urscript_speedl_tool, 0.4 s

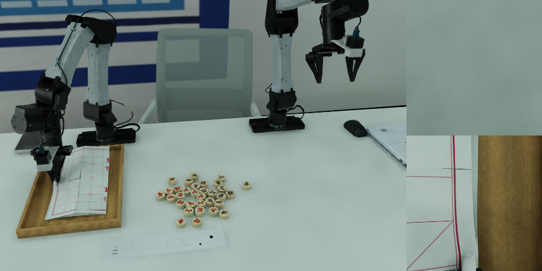R -425 666 851, 6 91 -42, -99 0 -14, 9. L 360 396 946, 7 88 -46, -98 -1 -17, 94. Camera 701, 0 52 85, 100 0 0

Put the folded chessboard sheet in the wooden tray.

speedl(in_tool([-0.001, 0.001, 0.003, -0.01, 0.01, -0.01]), a=5) # right
rq_move(255) # right
speedl(in_tool([0.000, 0.000, 0.000, 0.00, 0.00, 0.00]), a=5) # left
rq_move(0) # left
